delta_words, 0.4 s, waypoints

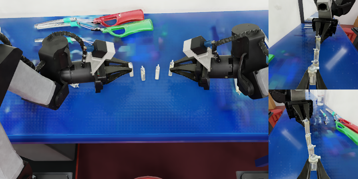R 77 638 329, -94 29 16, 17 2 98, 13. L -48 631 328, 97 18 17, 18 -2 -98, 13. Camera 702, -4 92 39, 100 5 0

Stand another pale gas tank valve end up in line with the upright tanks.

R down 20 away 1 tipaway 0 close 13 L left 1 down 20 near 1 tipaway 0 close 13
